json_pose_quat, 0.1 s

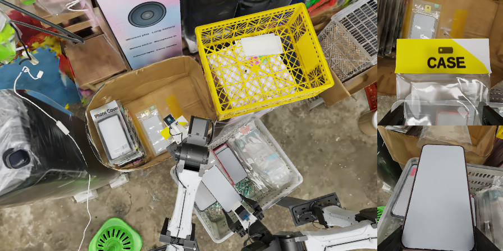R 149 46 920, 77 33 -55, 41 -91 2, 74. L 404 145 932, 33 9 -94, 36 -93 4, 83. Camera 279 167 1857, 18 -5 -98, -28 -96 0
{"right": {"position": [0.149, 0.046, 0.920], "rotation": [0.089, -0.859, -0.189, -0.468], "gripper": 0.074}, "left": {"position": [0.404, 0.145, 0.932], "rotation": [0.015, -0.967, -0.185, -0.176], "gripper": 0.083}}

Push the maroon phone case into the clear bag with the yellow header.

{"right": {"position": [0.152, 0.044, 0.913], "rotation": [0.090, -0.854, -0.182, -0.479], "gripper": 0.063}, "left": {"position": [0.403, 0.145, 0.932], "rotation": [0.015, -0.967, -0.184, -0.174], "gripper": 0.072}}
